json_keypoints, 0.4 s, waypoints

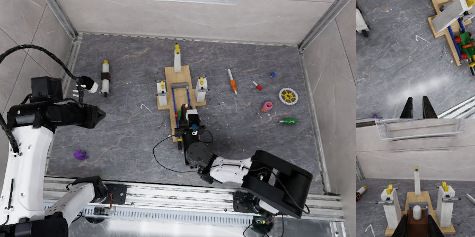R 298 -3 170, 98 18 2, 18 -98 -6, 25. L 250 286 197, 38 -35 -86, -23 -93 28, 13. Camera 23 20 829, 34 1 -94, 6 -100 1
{"right": {"points": [179.7, -24.6, 168.4, 293.7, 19.1, 171.6, 301.8, -25.6, 169.0]}, "left": {"points": [205.0, 328.1, 299.5, 246.6, 270.6, 201.3, 254.1, 301.3, 192.0]}}

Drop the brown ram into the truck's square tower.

{"right": {"points": [171.0, -29.1, 151.3, 286.0, 8.6, 149.8, 291.9, -22.8, 149.5]}, "left": {"points": [204.9, 328.0, 299.7, 246.7, 271.0, 201.4, 254.1, 301.0, 192.3]}}
